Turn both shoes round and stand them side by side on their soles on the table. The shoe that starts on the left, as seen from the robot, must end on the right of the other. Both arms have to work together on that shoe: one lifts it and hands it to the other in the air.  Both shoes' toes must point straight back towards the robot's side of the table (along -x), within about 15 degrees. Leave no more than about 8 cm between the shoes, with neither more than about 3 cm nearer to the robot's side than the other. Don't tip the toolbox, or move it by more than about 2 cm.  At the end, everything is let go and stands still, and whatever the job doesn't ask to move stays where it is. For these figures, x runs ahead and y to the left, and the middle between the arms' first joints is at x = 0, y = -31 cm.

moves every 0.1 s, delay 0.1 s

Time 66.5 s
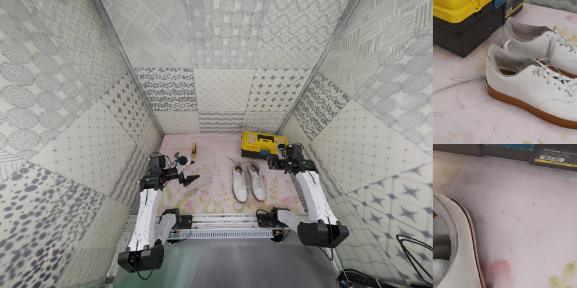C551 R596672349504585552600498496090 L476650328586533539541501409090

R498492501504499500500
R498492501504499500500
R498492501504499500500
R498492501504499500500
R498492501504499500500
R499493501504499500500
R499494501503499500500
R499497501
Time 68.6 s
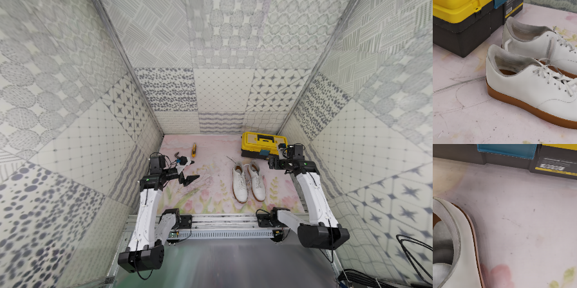C551 R596671349503583555600498497090 L476650328586533539541501409090

hold
hold
hold
hold
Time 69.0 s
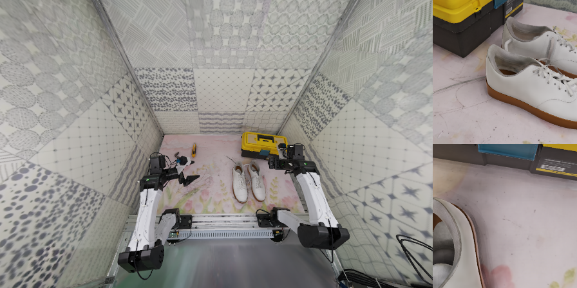C551 R596671349503583555600498497090 L476650328586533539541501409090

hold
hold
hold
hold
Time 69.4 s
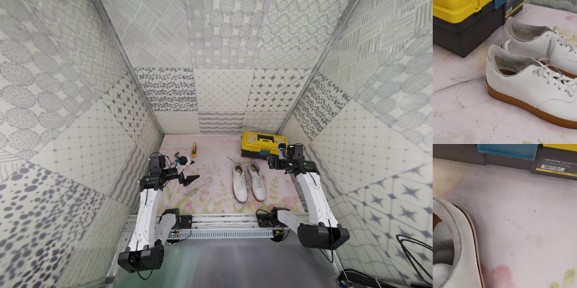C551 R596671349503583555600498497090 L476650328586533539541501409090

hold
hold
hold
hold
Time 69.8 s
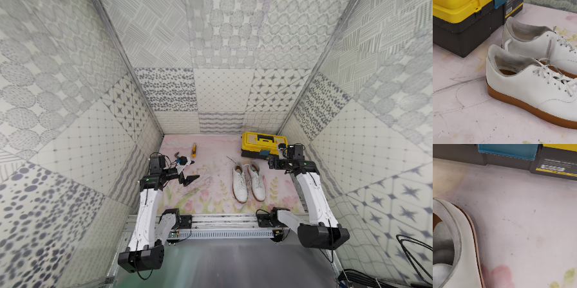C551 R596671349503583555600498497090 L476650328586533539541501409090

done
